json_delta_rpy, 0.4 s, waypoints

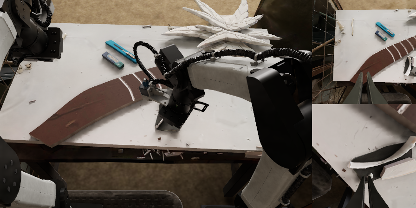R 260 -47 29, 5 12 -99, 86 -50 -1, 8. L 334 257 206, 46 0 -89, 0 -100 0, 9. Camera -117 4 692, 54 0 -84, 2 -100 2

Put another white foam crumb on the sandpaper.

{"right": {"position": {"x": 6.0, "y": 9.9, "z": 6.5}, "rotation": {"roll": 1.4, "pitch": -1.4, "yaw": 1.6}, "grip": 0.03}, "left": {"position": {"x": 0.0, "y": 0.0, "z": -0.1}, "rotation": {"roll": 0.0, "pitch": 0.0, "yaw": -0.1}, "grip": 0.09}}
